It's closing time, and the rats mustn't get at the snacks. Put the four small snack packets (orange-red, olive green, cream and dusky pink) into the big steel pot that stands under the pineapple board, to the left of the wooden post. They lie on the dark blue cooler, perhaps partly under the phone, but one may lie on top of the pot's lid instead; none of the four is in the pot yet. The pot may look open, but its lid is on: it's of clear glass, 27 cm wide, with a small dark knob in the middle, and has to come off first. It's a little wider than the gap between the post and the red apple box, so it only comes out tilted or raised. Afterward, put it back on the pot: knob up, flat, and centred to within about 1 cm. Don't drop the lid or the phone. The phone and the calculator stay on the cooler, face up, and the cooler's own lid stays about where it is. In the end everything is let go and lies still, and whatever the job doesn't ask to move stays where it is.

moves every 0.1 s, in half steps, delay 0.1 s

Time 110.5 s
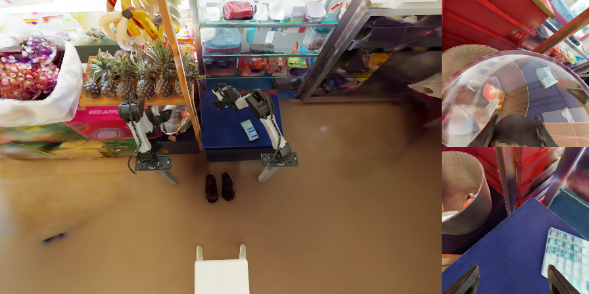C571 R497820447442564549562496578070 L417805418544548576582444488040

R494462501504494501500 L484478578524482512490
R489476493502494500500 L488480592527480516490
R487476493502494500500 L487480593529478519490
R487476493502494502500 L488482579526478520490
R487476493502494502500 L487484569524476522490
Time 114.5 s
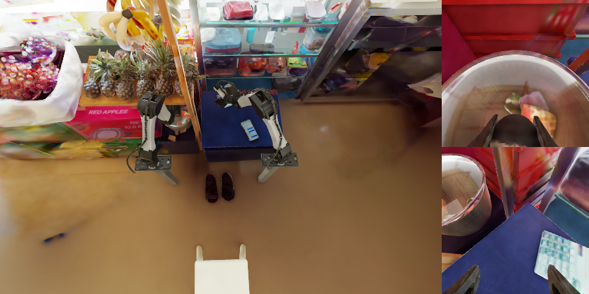C571 R498814448440563550561494579070 L424823441494567574600506502040

L503492503
L503494503
L502494502
L502494502
L502496500
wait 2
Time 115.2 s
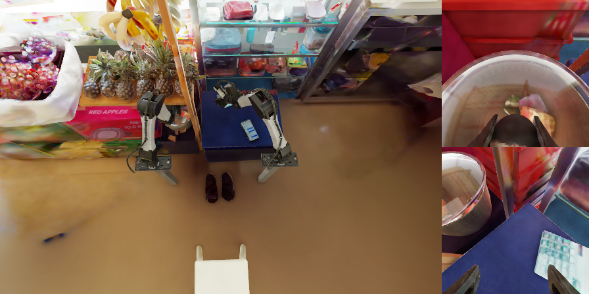C571 R498814448440563550561494579070 L425822441495566575600505502040

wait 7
L500510498
L498516498
L498522498
L499528496496502499490
L497532495
L496540491492500500490
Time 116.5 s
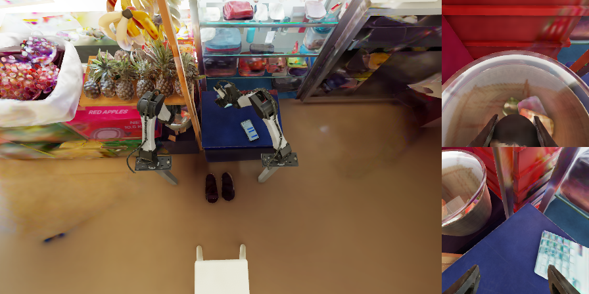C571 R498814448440563550561494579070 L425821442496564576600504502040

L494546490491500502490
L494546490491500502490
L492542490492500500490
L494536492494500501490
L495532493
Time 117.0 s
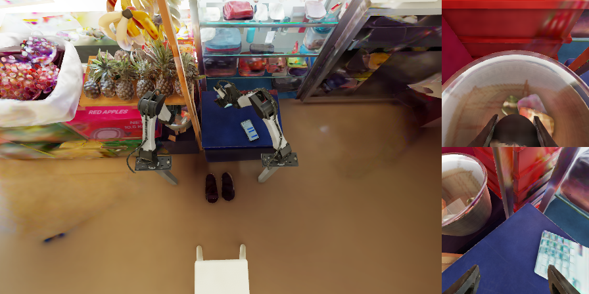C571 R498814447440563550561494579070 L425823442496565575600504501040

L495532493
L494532492494500501490
L494530490493500503490
L495518493
L497506497
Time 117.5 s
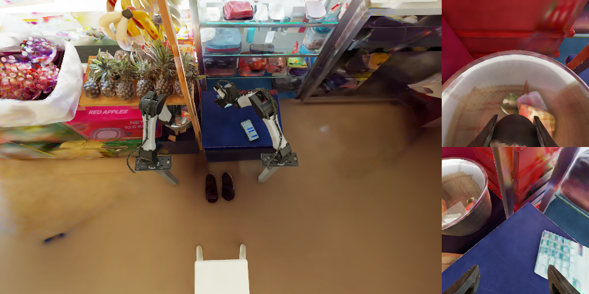C571 R498814447440563550561494579070 L425826441496567574600504501040

L497504497
L497506497
L497504497
L497504497
L497504497
L497504497
L497504497
L497504497
L497504497
L497504497
L497504497498500500526
L498504498498500500526
L499504496498500500524
L500518484491500502500
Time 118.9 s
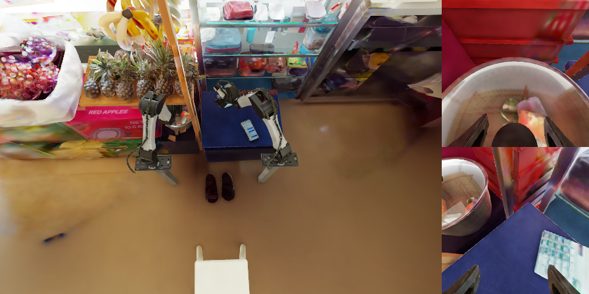C571 R498814447440563550561494579070 L425824444496563577600503502065

L497526475487500503500
L497526475487500503500
L499506449487502503500
L501484424489502502500
L500466416492502500500
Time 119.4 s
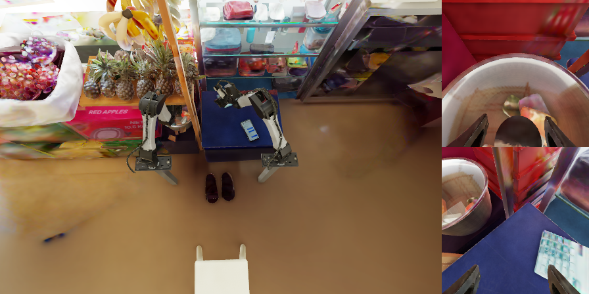C571 R498814447440563550561494579070 L424826439495567574600505502065

L508450436
L509458453
L505474470
L503480476503498497500
L504478482503498495500
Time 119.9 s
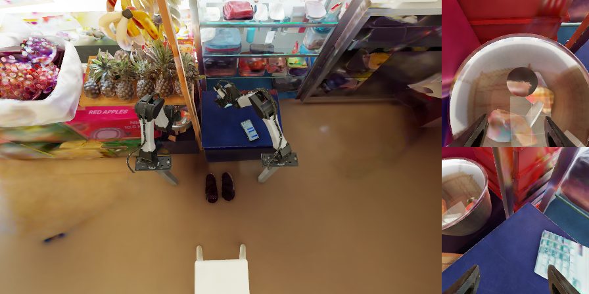C571 R498814447440563550561494579070 L423821425495570571600507500065

L504476480503498495500
L506476483505500495500
L507480485505500495500
L507482487503500495500
L507482489505498495500
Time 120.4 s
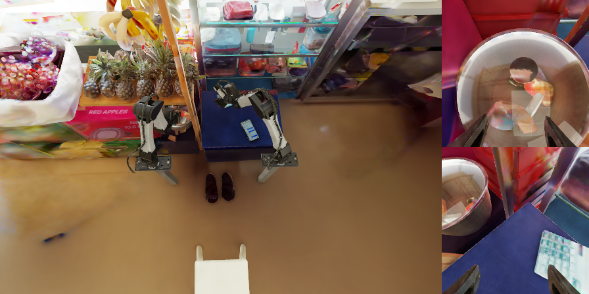C571 R498814447440563550561494579070 L423820420495571571600507499065

L506480491505498495500
L506482491505498495500
L507482497505498495500
L507484504505498495500
L507484506505498495500
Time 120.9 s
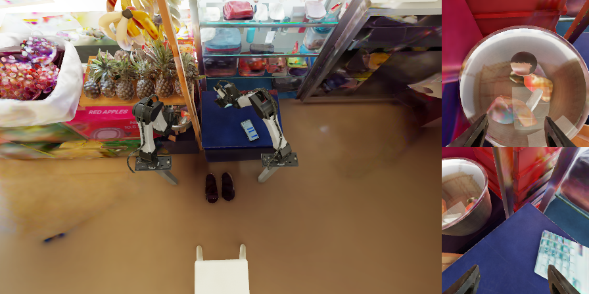C571 R498814447440563550561494579070 L423819418495571570600508499065

L507486506505498495500
L507486506505498495500
L507488506505498495500
L505488503503498495500
L503492503
L502496500
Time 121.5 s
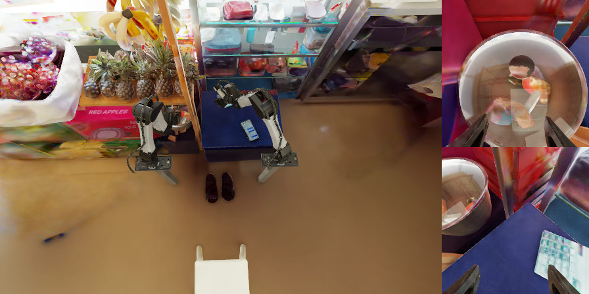C571 R498814447440563550561494579070 L424817418496570572600506500065

hold
L500504498
L498504498
hold
hold
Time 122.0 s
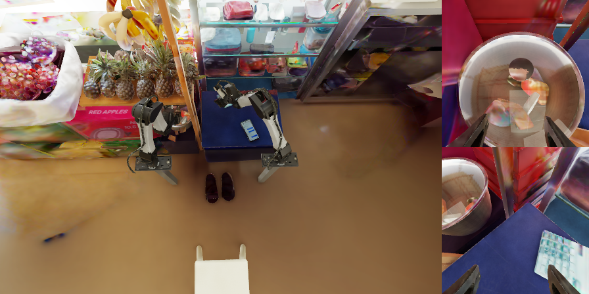C571 R498814447440563550561494579070 L424817419497569572600505500065

hold
hold
hold
hold
hold
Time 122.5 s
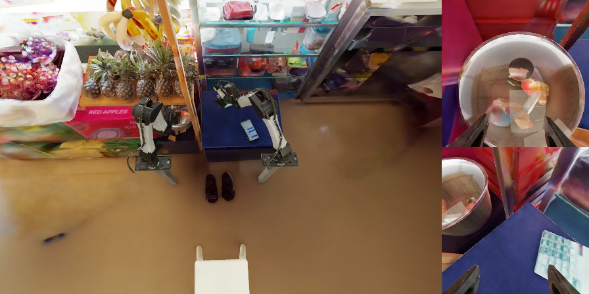C571 R498814447440563550561494579070 L424817418496569572600505500065

hold
hold
hold
hold
hold
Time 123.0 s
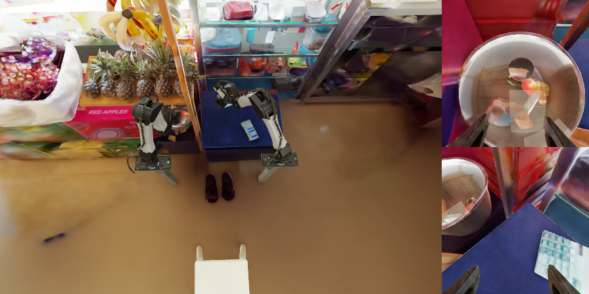C571 R498814447440563550561494579070 L424817418496569572600505500065

done
